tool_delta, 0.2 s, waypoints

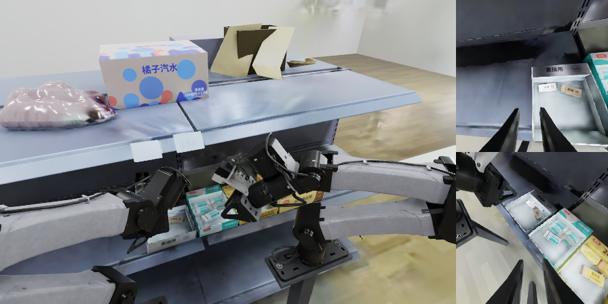R -1 467 482, -72 66 21, 28 0 96, 31. L -219 502 476, -36 68 64, 92 15 36, 32. Camera 583, 0 52 85, 100 0 0

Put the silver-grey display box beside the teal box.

R500500500500500500501 L512503470498500498501
